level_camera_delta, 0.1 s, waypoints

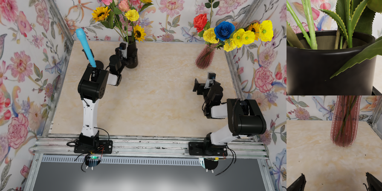R 370 818 527, 6 28 96, 100 -4 -5, 93. L -75 762 726, 41 -5 91, 91 -1 -41, 83. Camera 907, 1 89 46, 100 -1 0

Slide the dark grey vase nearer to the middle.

R500500500 L515475466502502499459
